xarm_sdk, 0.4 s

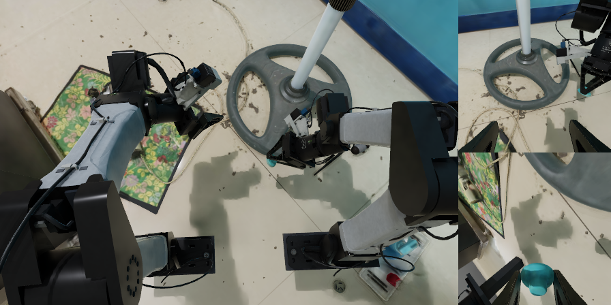R 233 -84 146, 0 63 -77, -16 -76 -62, 35. L 322 78 290, 33 -76 -57, -91 -41 1, 77. Camera 52 53 846, 27 -2 -96, -4 -100 1
right.set_servo_cartesian([232.8, -83.6, 146.3, -141.1, 5.7, -7.4])
right.set_gripper_position(325)
left.set_servo_cartesian([322.4, 77.6, 290.3, 178.5, -55.4, -64.8])
left.set_gripper_position(706)

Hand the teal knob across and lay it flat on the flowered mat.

right.set_servo_cartesian([250.3, -17.4, 164.0, -132.5, 3.8, -0.8])
right.set_gripper_position(268)
left.set_servo_cartesian([284.6, 105.4, 223.7, 177.8, -54.7, -72.4])
left.set_gripper_position(715)
